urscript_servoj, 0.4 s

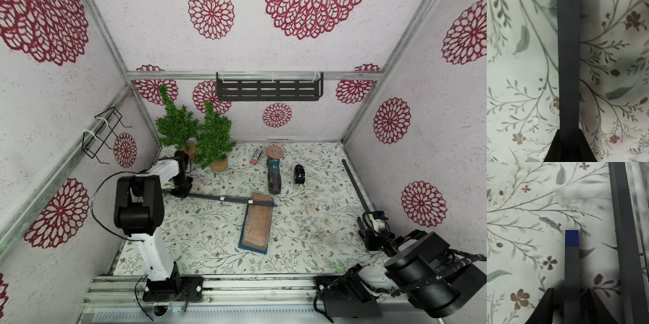R joints -62 79 21 -14 -34 -56, 190 -461 14, 64 2 -77, 1 -100 -1, 35. L joints 2 114 78 -52 -6 -75, 368 335 36, 3 10 -99, 97 -23 1, 14. Camera -56 59 795, 63 0 -77, -1 -100 0
servoj([-1.0903, 1.3789, 0.3749, -0.2433, -0.6014, -0.9725]) # right
rq_move(159) # right
servoj([0.0436, 1.9968, 1.3620, -0.9114, -0.0976, -1.3104]) # left
rq_move(217) # left

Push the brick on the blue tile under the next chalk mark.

servoj([-1.0657, 1.1809, 0.4376, -0.5431, -0.6568, -1.0371]) # right
rq_move(66) # right
rq_move(255) # left
